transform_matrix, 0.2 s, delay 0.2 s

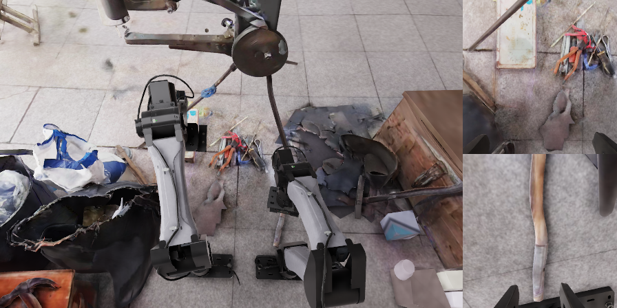R 158 -119 85, 1 -7 -100, -21 -98 7, 38. L 269 178 298, 46 -1 -89, 1 -100 2, 92. Camera -154 39 933, 52 1 -86, 3 -100 0
right matrix: 0.978 -0.208 0.012 0.158 -0.206 -0.976 -0.071 -0.119 0.026 0.067 -0.997 0.085; gripper: 0.038
left matrix: 0.890 0.005 0.456 0.269 0.014 -1.000 -0.015 0.178 0.456 0.019 -0.890 0.298; gripper: 0.092

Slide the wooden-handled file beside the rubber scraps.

right matrix: 0.973 -0.230 -0.009 0.147 -0.229 -0.963 -0.142 -0.120 0.024 0.141 -0.990 0.059
